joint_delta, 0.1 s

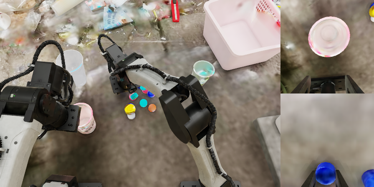R joints 38 129 98 -45 0 20, 386 65 18, 19 15 -97, 31 -95 -8, 28. L joints -6 66 68 -83 0 0, 192 210 192, 15 -2 -99, -11 -99 0, 50. Camera -6 6 817, 41 -1 -91, -1 -100 0

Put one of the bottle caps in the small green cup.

R500480490480500499489 L475522515508498492499
